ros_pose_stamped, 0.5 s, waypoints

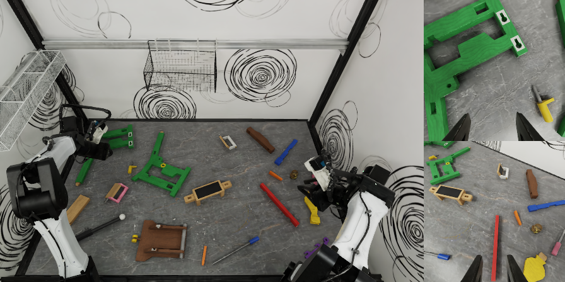R 252 -353 225, 63 49 -61, 61 -79 0, 26. L 487 381 86, 49 -17 -85, -24 -97 5, 52. Camera -125 -53 897, 64 -1 -77, -1 -100 1
right_pose: {position: {x: 0.2520, y: -0.3526, z: 0.2252}, orientation: {x: -0.849, y: -0.289, z: -0.418, w: 0.143}}
right_gripper: {position: 0.0257}
left_pose: {position: {x: 0.4872, y: 0.3813, z: 0.0860}, orientation: {x: 0.956, y: -0.111, z: 0.264, w: 0.058}}
left_gripper: {position: 0.0523}

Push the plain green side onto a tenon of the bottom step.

right_pose: {position: {x: 0.2521, y: -0.3527, z: 0.2252}, orientation: {x: -0.849, y: -0.289, z: -0.418, w: 0.143}}
right_gripper: {position: 0.0259}
left_pose: {position: {x: 0.4731, y: 0.4818, z: 0.0599}, orientation: {x: 0.990, y: -0.032, z: 0.134, w: 0.031}}
left_gripper: {position: 0.0522}
